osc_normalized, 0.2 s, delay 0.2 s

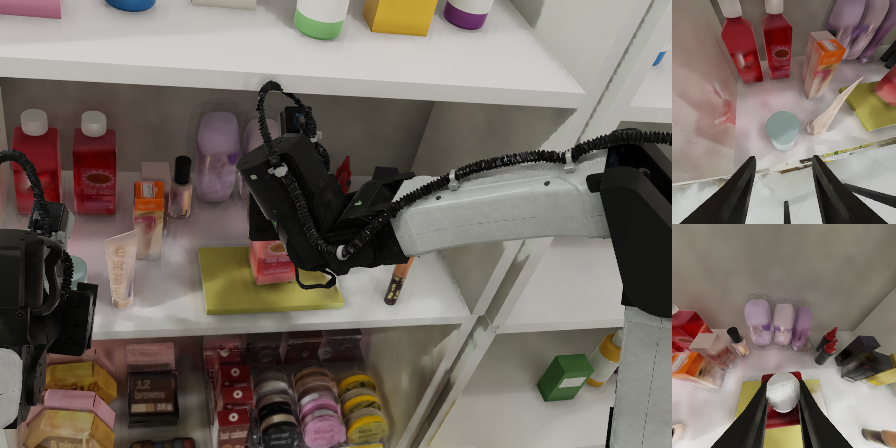R 387 9 154, 90 -6 -42, -3 -100 7, 29. L 298 264 78, 82 -18 -54, -22 -98 0, 58. Camera -250 209 703, 69 -30 -66, -22 -95 21

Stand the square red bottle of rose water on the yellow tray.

[0.007, 0.067, -0.006, 0.028, -0.011, 0.031, 1.00, -0.005, 0.006, -0.011, 0.008, 0.010, -0.001, -0.21]
